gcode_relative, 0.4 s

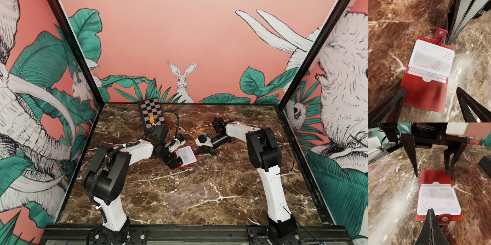R 367 -10 34, -31 83 -46, 94 35 1, 0. L 338 98 41, 22 -50 -83, -80 -59 14, 92. Camera -124 67 878, 64 -1 -77, 0 -100 2

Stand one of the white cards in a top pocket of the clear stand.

T1 G91 G1 X-0.3 Y0.6 Z-10.0 A0.2 B-0.2 C-0.3 S0.0
T2 G91 G1 X-0.4 Y-1.3 Z-12.4 A-6.2 B-6.6 C-7.3 S93.2
